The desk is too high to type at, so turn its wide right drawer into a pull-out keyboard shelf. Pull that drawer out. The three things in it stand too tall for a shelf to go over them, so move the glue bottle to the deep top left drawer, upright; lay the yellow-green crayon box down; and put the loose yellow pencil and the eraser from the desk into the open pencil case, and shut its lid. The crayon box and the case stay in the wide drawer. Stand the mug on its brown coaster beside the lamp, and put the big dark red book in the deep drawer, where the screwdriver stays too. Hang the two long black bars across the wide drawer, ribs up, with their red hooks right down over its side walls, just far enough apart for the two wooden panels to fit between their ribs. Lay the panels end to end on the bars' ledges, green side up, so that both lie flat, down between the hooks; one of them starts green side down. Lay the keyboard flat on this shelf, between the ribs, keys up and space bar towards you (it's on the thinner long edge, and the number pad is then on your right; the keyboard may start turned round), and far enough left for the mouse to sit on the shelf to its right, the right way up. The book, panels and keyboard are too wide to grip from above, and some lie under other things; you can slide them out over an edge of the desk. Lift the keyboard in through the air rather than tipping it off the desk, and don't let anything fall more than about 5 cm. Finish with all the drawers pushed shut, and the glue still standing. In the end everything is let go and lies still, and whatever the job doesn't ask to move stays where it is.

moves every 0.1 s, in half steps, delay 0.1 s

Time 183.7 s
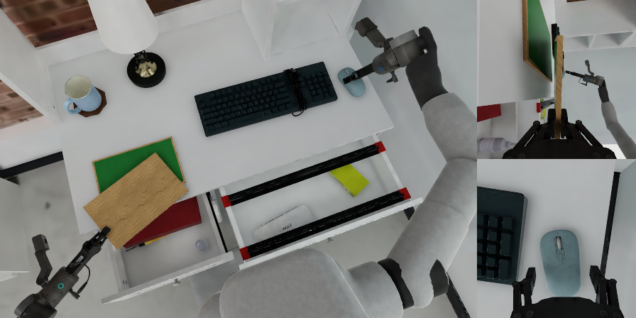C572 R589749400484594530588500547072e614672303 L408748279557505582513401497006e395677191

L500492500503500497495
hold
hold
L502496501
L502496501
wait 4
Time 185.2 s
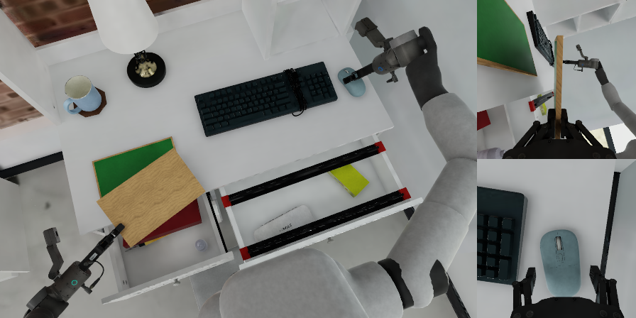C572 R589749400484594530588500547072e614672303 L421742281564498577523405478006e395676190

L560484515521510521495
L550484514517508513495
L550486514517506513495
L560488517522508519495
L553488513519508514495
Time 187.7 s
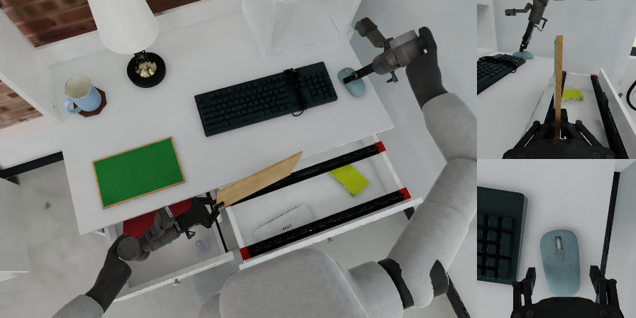C572 R589749400484594530588500547072e614672303 L490737296587494548548497412006e402699204

L561498521532506517495
L559498519534506518495
L557496518535506516495
L555498518534506514495
L553498517534506514495
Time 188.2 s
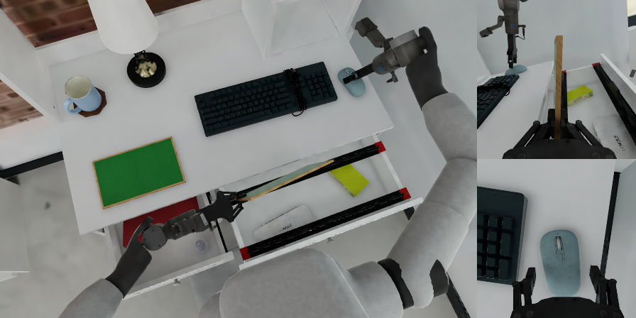C572 R589749400484594530588500547072e614672303 L506738299592496540539532414006e407707212

L551500517533506516495
L551500517533508516495e533532524
L550502516533508516495e537532523
L550504514534506514495
L549506512534508514495
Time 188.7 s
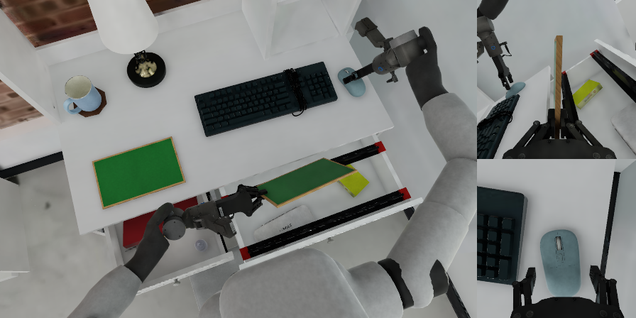C572 R589749400484594530588500547072e614672303 L521741302595500531523565428006e416715220

L547506509534508514495
L544506512534508514495
L545506511534510514495
L543510510534510514495
L541512509534508514495
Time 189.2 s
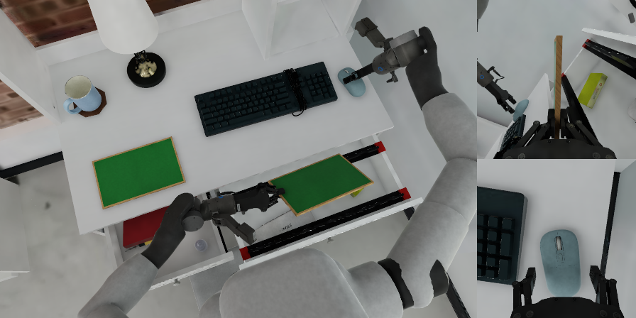C572 R589749400484594530588500547072e614672303 L533745303597507523506587450006e424719227

L540516507532510513495
L538516506532510513495
L534518505530510513495
L528516504526508511495
L522514504520506510495
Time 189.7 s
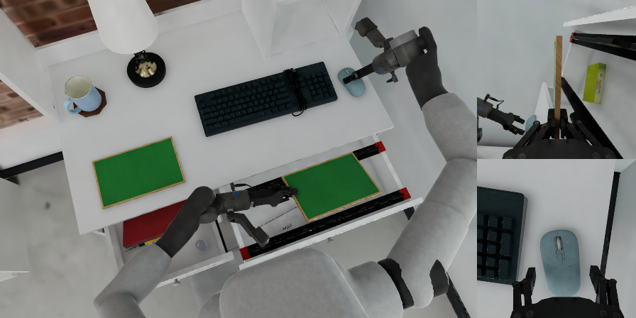C572 R589749400484594530588500547072e614672303 L542751304597515518490597477006e430721232

L516510502515506506495
L512508501513506506495e515506506
L510508503511504505495e513506504
L510506503508502502495
L510508501510504503495
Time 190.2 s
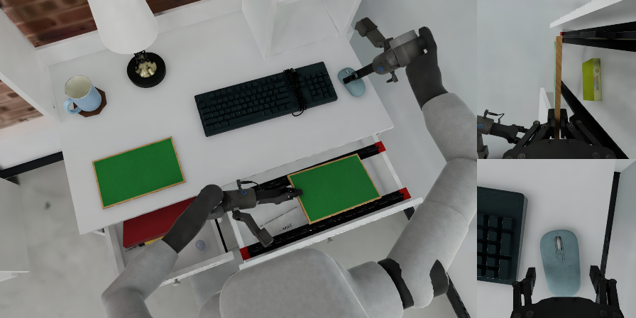C572 R589749400484594530588500547072e614672303 L545754305597519515483598488006e433722235

L511508499510504503495
L508502502506502502495
hold
hold
hold
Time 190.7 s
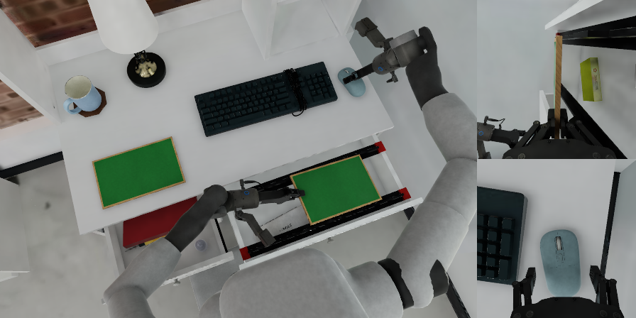C572 R589749400484594530588500547072e614672303 L547756305597520515481598493006e434722236

hold
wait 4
L498508499
L496516499
L498526499
L501532498499502502495
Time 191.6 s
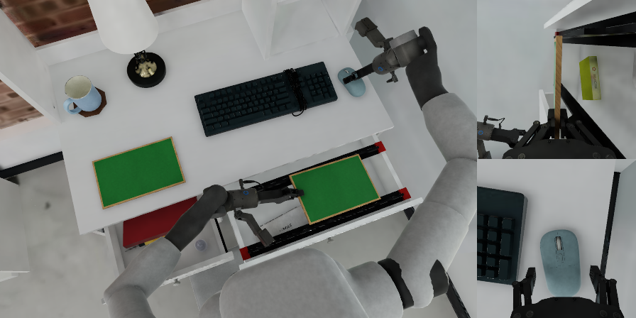C572 R589749400484594530588500547072e614672303 L546757305597520515481598493006e434722236

L501530496
L499526498
L498526499495500511514
L499530498490500522510
L499526498491500524516
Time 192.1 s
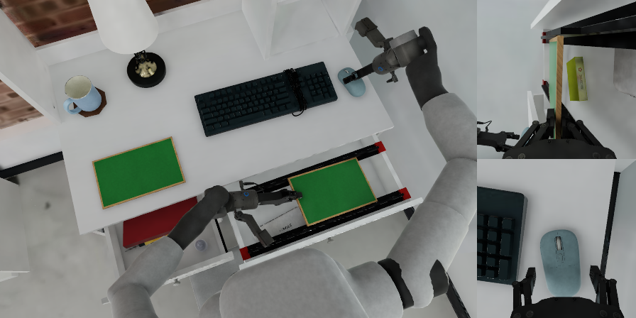C572 R589749400484594530588500547072e614672303 L546765305595527513474596490012e436722237

L502522501491500524510
L504524501490502526516
L506524502493502525511
L504530501493500525508
L504536499490500526500
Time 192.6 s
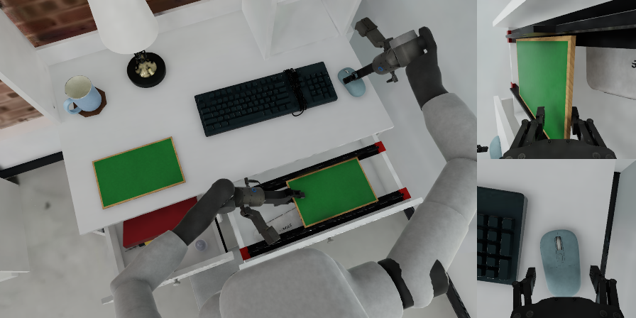C572 R589749400484594530588500547072e614672303 L546773305586550510452586482033e437721241

L488510497494502515500
L470484496
L453468497
L454456495
L455440498
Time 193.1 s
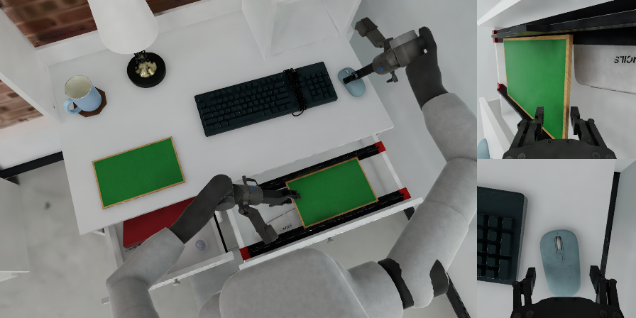C572 R589749400484594530588500547072e614672303 L541771304582557507445581479035e435719241

L457426496
L475454499
L491488502e496502493
L496504499
L499502498
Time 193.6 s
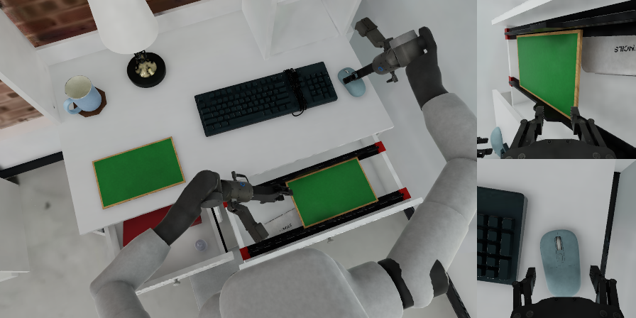C572 R589749400484594530588500547072e614672303 L535760304582557508445581480035e428716240

L499504496
L499504496
L499504498
hold
hold
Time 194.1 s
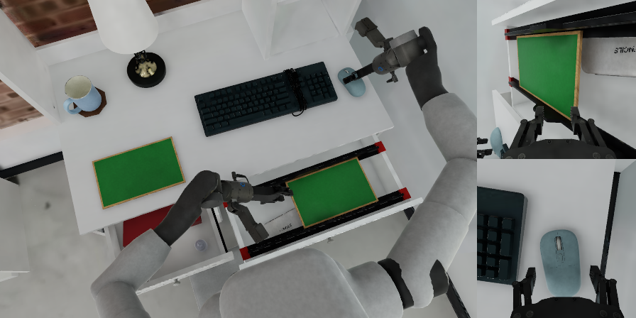C572 R589749400484594530588500547072e614672303 L534760304582557508445581480035e427716239

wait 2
L472492503496498491500
L446482506490496483500
L428484513486490482535
L430482513486490482535
L428484511486490482522
L428484513484488483506
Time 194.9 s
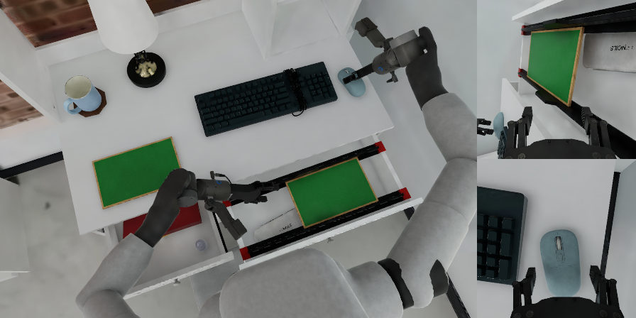C572 R589749400484594530588500547072e614672303 L519755305590543507461587469069e420713233

L426486510482486484500
L433488510485486487500
L432490512482484489500
L430488512480482488500
L440494508486484492500
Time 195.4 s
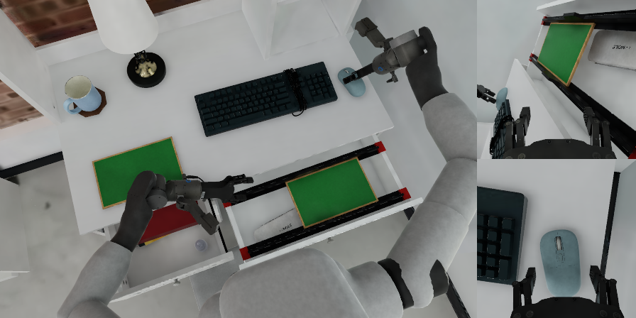C572 R589749400484594530588500547072e614672303 L502751307594532513479584450070e413709228

L440492508484482491500
L433488508478478490500
L448498506485484496500
L450496507485484496500
L440488508477476492500
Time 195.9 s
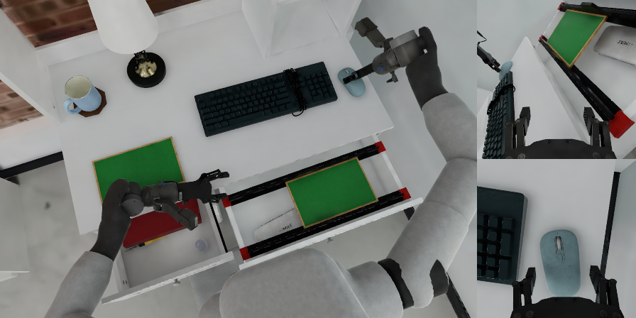C572 R589749400484594530588500547072e614672303 L489748309593528523493577437070e408705222

L455496504485484496500
L462496502487484496500
L448492508479474494500
L435492509476470495500
L438490507477472494500
